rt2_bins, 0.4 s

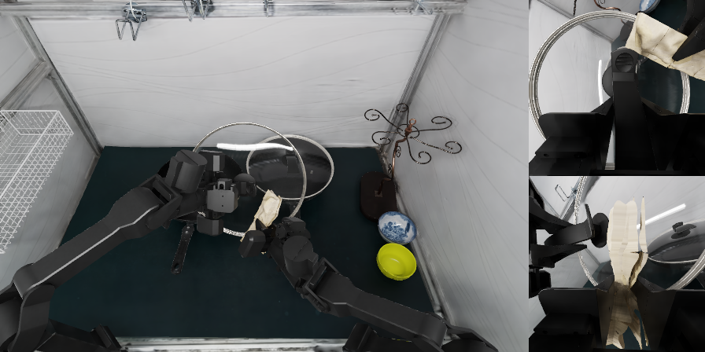R 269 -70 231, 86 47 -18, 32 -79 -52, 17. L 323 9 308, 65 -52 -56, -63 5 -77, 24. Camera -136 -66 890, 65 -2 -76, -2 -100 0

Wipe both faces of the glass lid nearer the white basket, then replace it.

0 133 122 139 122 133 123 255 131 130 127 128 128 128 255
